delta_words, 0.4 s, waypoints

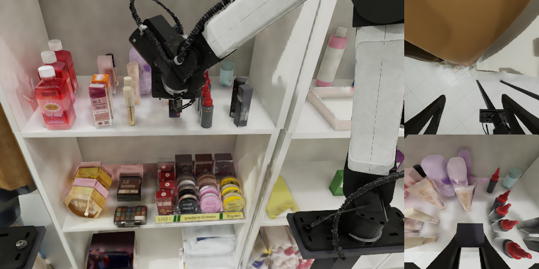R -45 322 602, -9 57 82, 99 1 10, 27. L -530 114 475, -4 89 45, 99 -3 14, 94. Camera 420, 3 61 79, 100 -5 0

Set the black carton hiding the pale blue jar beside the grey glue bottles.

R right 6 down 12 away 2 tipnear 1 cw 1 close 5 L right 0
